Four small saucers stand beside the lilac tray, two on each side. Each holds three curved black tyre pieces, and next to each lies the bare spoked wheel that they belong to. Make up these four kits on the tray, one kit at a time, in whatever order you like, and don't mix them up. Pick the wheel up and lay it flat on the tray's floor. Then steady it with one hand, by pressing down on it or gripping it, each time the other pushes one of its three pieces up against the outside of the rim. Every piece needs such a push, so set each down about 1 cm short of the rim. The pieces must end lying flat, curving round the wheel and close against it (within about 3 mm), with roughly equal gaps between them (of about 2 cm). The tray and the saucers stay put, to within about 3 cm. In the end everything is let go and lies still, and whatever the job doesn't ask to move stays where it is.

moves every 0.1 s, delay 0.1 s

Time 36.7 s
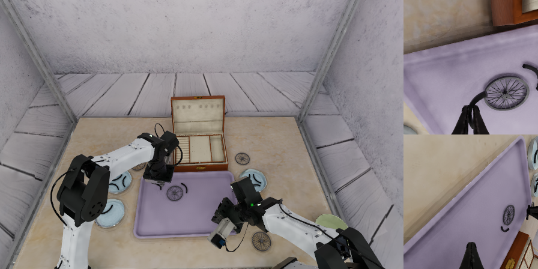C549 R508705330438577516435438544000 L459710366498600500598502483007

L503509500500511500500
L503512500499511500500
L502513498499510501500
L501512498498507501500
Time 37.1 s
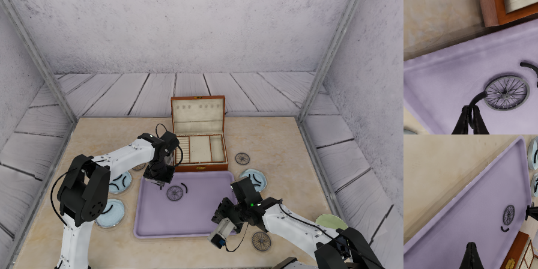C549 R508705330438577516435438544000 L460711366499600501597501474007

L501509497498505501500
L501507498499503501500
L502506497
L502506498
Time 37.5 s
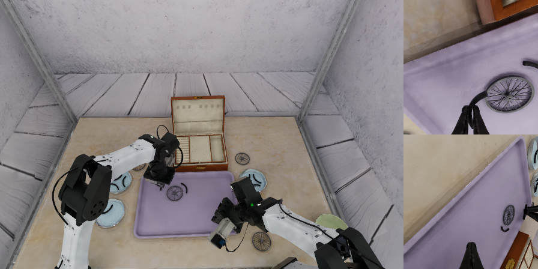C549 R508705330438577516435438544000 L460712366498600500595502470007

L501505497
L500504498
L500502499
hold
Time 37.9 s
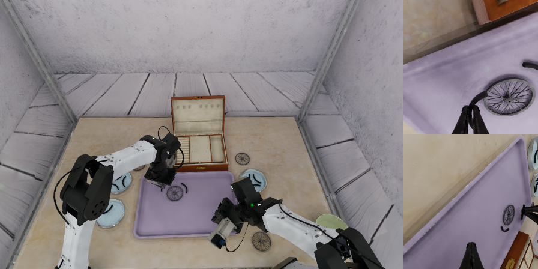C549 R508705330438577516435438544000 L460713366498600500595502469007

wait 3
L501504501500497500500
L502509502500495500500
L502512502500495500500
L501511502500496500500
L501507501500497500500
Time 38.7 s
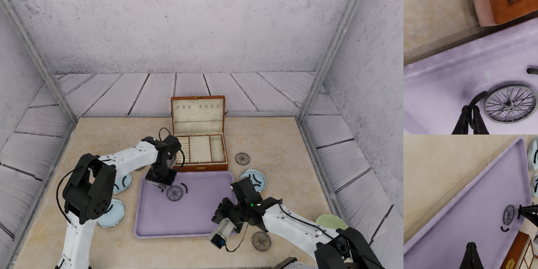C549 R508705330438577516435438544000 L461716366498600499596502471007

L501503501
L500502501
L500502500
L500502500
L500502500
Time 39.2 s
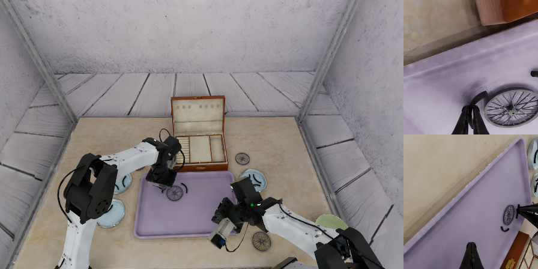C549 R508705330438577516435438544000 L461717366498600499596502472007

L500502500
L499503500
L499503500500499500506
L499504499499500500506
